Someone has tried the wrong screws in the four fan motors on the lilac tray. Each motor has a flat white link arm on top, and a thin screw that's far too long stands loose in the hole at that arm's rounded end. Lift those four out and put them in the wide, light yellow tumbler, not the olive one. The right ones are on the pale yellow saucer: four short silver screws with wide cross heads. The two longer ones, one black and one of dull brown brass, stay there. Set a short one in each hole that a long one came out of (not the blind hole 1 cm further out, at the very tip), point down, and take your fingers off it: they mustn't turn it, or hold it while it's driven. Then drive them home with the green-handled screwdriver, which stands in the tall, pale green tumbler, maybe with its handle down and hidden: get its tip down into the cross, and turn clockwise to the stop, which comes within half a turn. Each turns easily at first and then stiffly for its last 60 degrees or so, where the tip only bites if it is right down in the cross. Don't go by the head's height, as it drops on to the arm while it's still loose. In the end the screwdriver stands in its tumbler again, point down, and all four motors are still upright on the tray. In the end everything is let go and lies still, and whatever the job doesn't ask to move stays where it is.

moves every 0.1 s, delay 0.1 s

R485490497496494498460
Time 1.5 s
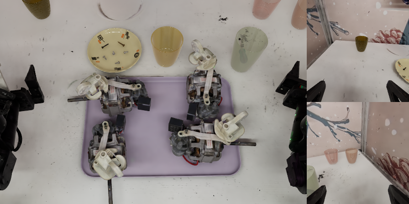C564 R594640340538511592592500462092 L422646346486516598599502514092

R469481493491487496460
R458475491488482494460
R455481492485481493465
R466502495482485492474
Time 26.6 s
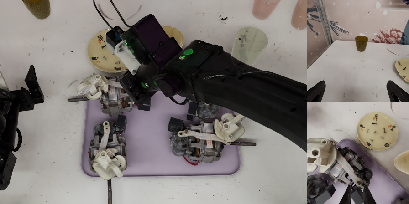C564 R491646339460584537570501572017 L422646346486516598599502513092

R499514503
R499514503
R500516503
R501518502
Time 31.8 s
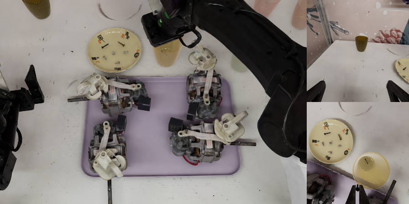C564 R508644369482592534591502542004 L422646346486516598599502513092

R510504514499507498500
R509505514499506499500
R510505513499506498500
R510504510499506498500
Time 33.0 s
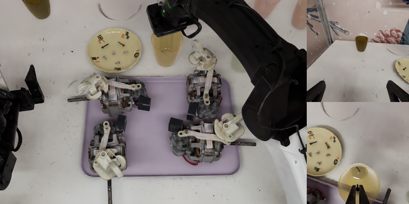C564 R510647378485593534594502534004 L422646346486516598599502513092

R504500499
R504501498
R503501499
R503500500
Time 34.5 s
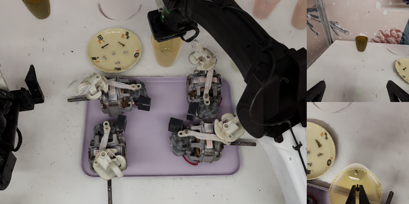C564 R512654378490595531595500532004 L422646346486516598599502513092

R496514505
R497515503
R498512502
R497509502499499502500
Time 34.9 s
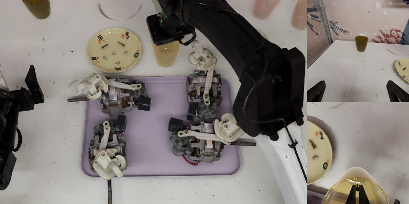C564 R511659379490595530595500531004 L422646346486516598599502513092

R498510502
R498511502
R498512502499499501500
R497510503
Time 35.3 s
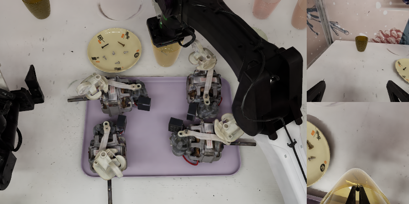C564 R512662380491595529595500531004 L422646346486516598599502513092

R497509502
R497507501
R497504500
R498503500
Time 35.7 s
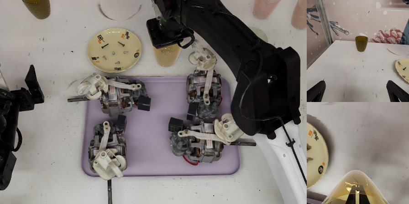C564 R511663380491595529595500531004 L422646346486516598599502513092

R498503500
R498503500
R499503499
R499503499
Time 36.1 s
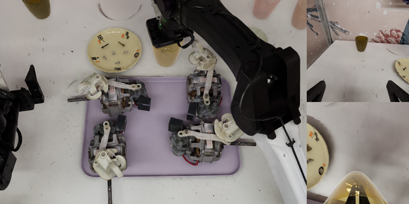C564 R511664380490595529595500531004 L422646346486516598599502513092

R500502499
hold
R500498501
hold
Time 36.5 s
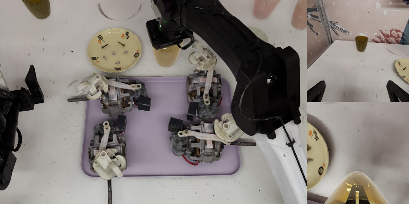C564 R511665380490595529595501532004 L422646346486516598599502513092

hold
hold
hold
hold
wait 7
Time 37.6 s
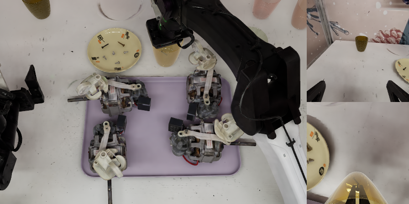C564 R511664380489595529595501532004 L422646346486516598599502513092

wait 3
R500501499499500500514 L505493507495503506460
R500501500499500500507 L511487515489506511460
R501489498501500500500 L515482520485509516460
R502478495502500500500 L519487521482511519468
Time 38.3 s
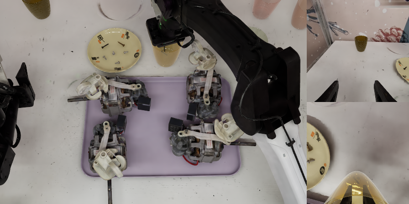C564 R511663381489595529595501532013 L423642349487518598599507511048

R503467492503500501500 L520506515476512521478
R502455491505501502500 L521517511472513522493
R498443485508501503500 L521516508474513522500
R493437481510501505500 L520510508477514521500
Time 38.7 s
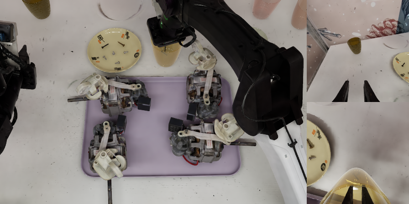C564 R512660379489595529595501532012 L429638357493531595597526498021

R493448483509501504500 L515510503483511516500
R487456479509500504506 L513513502484510514500
R487464473509500504506 L513515502484511514500
R489468467508500503500 L515510504485511514500
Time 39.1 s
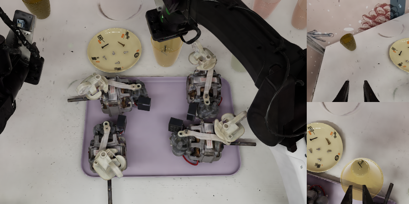C564 R510648373487593534594502533015 L434639359497545589591539484021

R490465464510500505500 L515506505487512513500
R491462466512501506500 L516506504488512513500
R494465463511501506500 L515508504487512513500
R495471477510502505500 L512508502490510510500
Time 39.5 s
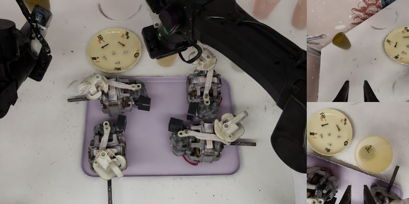C564 R508643359485592535593501536017 L438640361500554584583547470021

R497477476509501505500 L511506502490510509500
R500483472509501505500 L512506502490510509500
R504486461508501504500 L515505504490512510500
R500481470508501505500 L514504503492510508500
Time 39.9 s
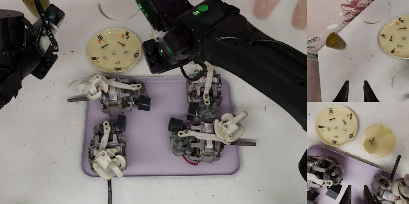C564 R509641348484591538593501538017 L441642362501562579575551459021

R500479473509501506500 L513506501491510509500
R503483471510502506500 L513506502490511509500
R508490462508501504500 L515506504490512510500
R504489471508501504500 L512505502492510508500
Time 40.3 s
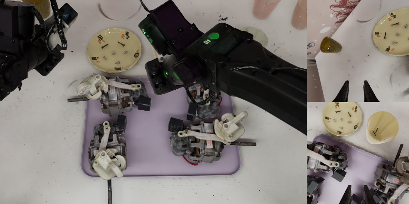C564 R510640337481589541592501540017 L445643364503567574567554448021

R505490474508501505500 L512506500491510508500
R509496474507501505500 L512507500491511508500
R514502465506500504500 L514506502490512509500
R510499471506500504500 L513506501491511508500
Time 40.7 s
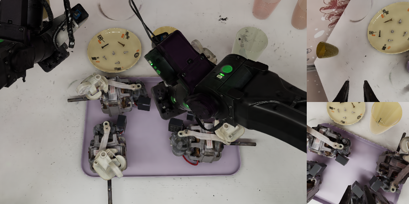C564 R513641326480588542591501542017 L448645365504573569557555439021

R511500474507500505500 L513506500491512508500
R514504475507501505500 L513507499490512508500
R519511471506501504500 L515508500490513509500
R514506478506501504500 L513507499491511507500
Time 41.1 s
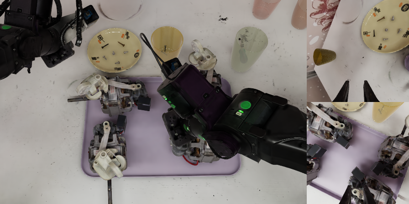C564 R518645315478587543589500545017 L451646366505577563547554430021

R506499490506502504500 L516510499489514509500
R500494500506502504500 L517511500486517511500
R498493502505502504500 L522513502485520512500
R500494501504502504500 L523516499483522513500
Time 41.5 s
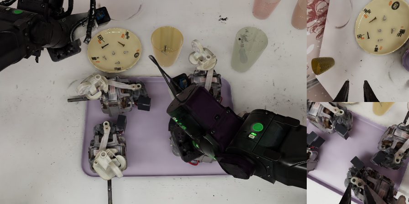C564 R520647311477586545589500546017 L456647369505582556533552421021

R500495500504502503500 L522520493482523513500
R500495500504502503500 L521522491481524513500
R500495500503502503500 L521524489480524513500
R500497501502502502500 L522525489480524513500
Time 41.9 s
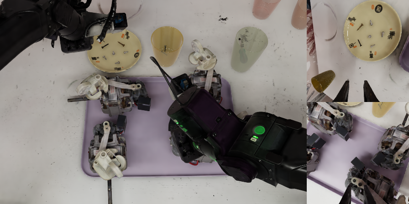C564 R520646311476585547589501545017 L463651371505589545509544411021

L522528487480524512500
L522530484480525512500
L520531482480524511500
L518530482481522510500
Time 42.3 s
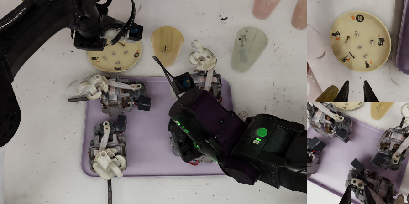C564 R520645311475584548590501544017 L471658372503595531484531406021

L514526481483518508500
L510522482485514506500
L508518483487511505500
L507515486489509504500
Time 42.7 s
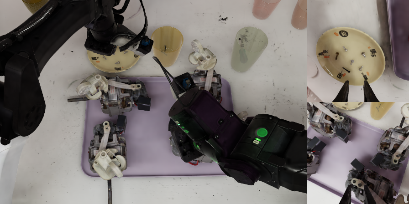C564 R520645311475584548590501544017 L476665371500598521467520408021

L507515486490508503500
L506514486491507503500
L505514486491507503500
L506514488491507502500
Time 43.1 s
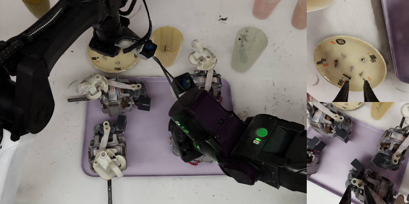C564 R520645311475584548590501544017 L478667370499598518461517409021

L506514489491506502500
L504512488492505502500
L501510486492503502500
L500507485492502502500
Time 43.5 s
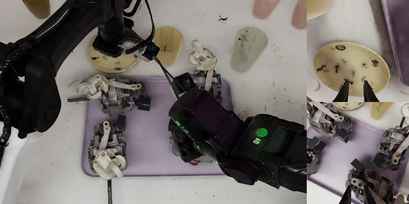C564 R520645311475584548590501544017 L480669371499599517457515411021

L500507487493502501500
L500507488493502501500
L500508488493502501500
L500507489494501501500
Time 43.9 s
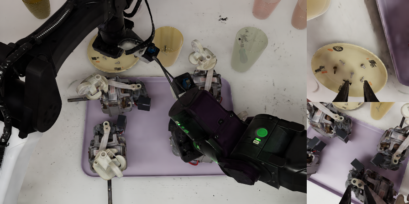C564 R520645311475584548590501544017 L480670370499599515456513411021

L500504492496501501500
L500501495
L500500498
hold
